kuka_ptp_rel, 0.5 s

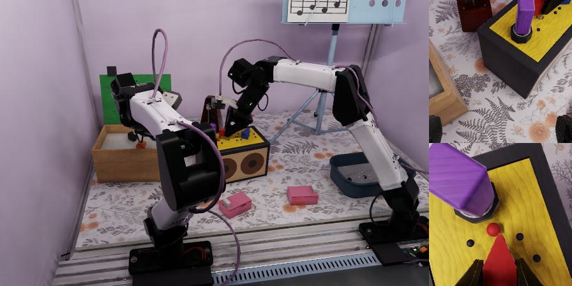R joints 43 131 128 -63 -21 -37, 356 100 159, 4 51 -86, 99 -11 -2, 18. L joints 21 53 53 -57 42 46, 242 277 233, 62 -48 -62, -61 -79 1, 71. Camera -568 289 688, 84 -13 -52, -15 -99 1

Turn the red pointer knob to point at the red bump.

R: PTP_REL {A1 0.12, A2 0.13, A3 0.15, A4 -0.20, A5 0.31, A6 -0.11}
R: GRIP(12.5)
L: GRIP(72.2)
